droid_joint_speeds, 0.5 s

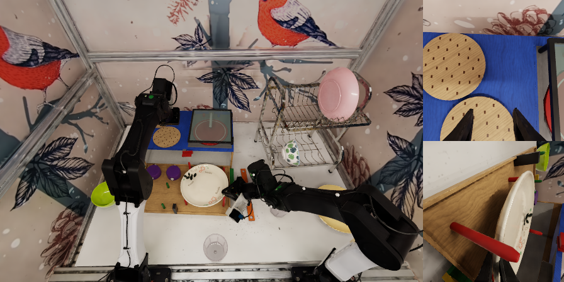R joints 37 95 44 9 -28 -109, 277 8 88, 22 78 -59, 26 54 80, 6. L joints -9 130 138 -64 -4 -6, 553 237 224, 55 0 -83, -2 -100 -1, 44. Camera -48 61 797, 64 0 -77, -1 -100 -1

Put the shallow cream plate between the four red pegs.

[0.00, 0.07, 0.04, -0.05, 0.02, -0.02, 1.00, 0.00, 0.00, 0.00, 0.00, 0.00, 0.00, 0.51]
